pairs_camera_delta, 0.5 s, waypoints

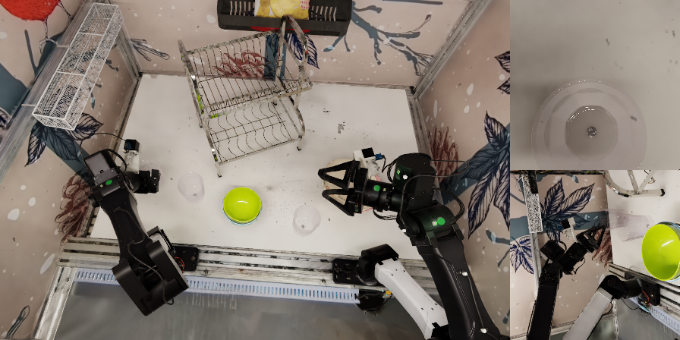R 168 34 715, -88 -18 43, 27 56 79, 90. L -343 14 927, 3 -20 98, 100 7 -2, 89. Camera 951, 1 -47 -88

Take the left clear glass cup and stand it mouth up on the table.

R: position x=+0 y=+0 z=+0 grip=+1 | L: position x=+3 y=+2 z=-8 rotation rx=-0.7 ry=+0.6 rz=-0.2 grip=+1
